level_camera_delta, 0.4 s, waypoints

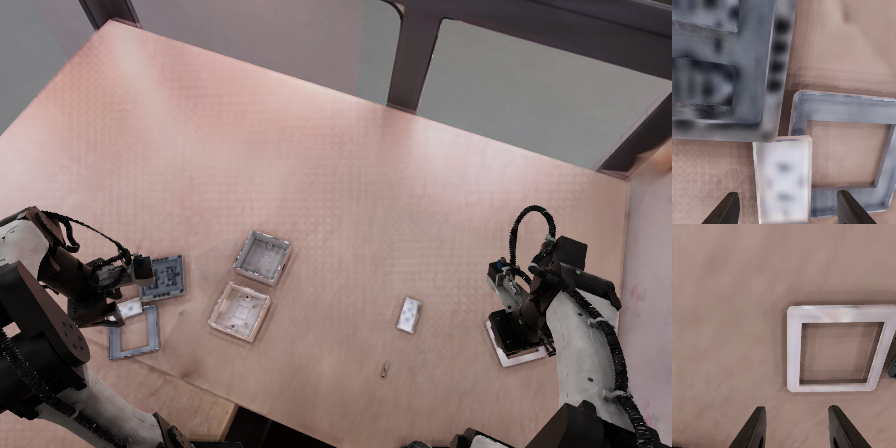R 320 770 179, 5 100 -1, 97 -4 25, 38. L -387 811 239, 24 96 -13, 35 -21 -91, 57. Camera 839, 2 89 46, 100 -2 0

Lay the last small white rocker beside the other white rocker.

R500507505504502502499 L504506502502499499461
